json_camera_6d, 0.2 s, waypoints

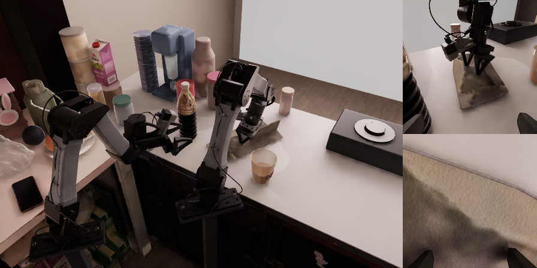R 181 9 1275, -16 69 71, 51 -56 66, 70. L -62 -2 1131, 90 -19 39, 42 58 -70, 91. Camera 837, -2 -77 -63
{"right": {"position": [0.181, 0.009, 1.275], "rotation": [-0.846, -0.466, 0.259, 0.508, -0.556, 0.657], "gripper": 0.070}, "left": {"position": [-0.062, -0.002, 1.131], "rotation": [0.093, -0.794, -0.601, 0.418, 0.579, -0.700], "gripper": 0.091}}

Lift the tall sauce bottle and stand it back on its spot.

{"right": {"position": [0.167, 0.022, 1.282], "rotation": [-0.849, -0.473, 0.237, 0.486, -0.521, 0.702], "gripper": 0.070}, "left": {"position": [-0.103, -0.029, 1.145], "rotation": [0.032, -0.801, -0.598, 0.609, 0.490, -0.624], "gripper": 0.092}}
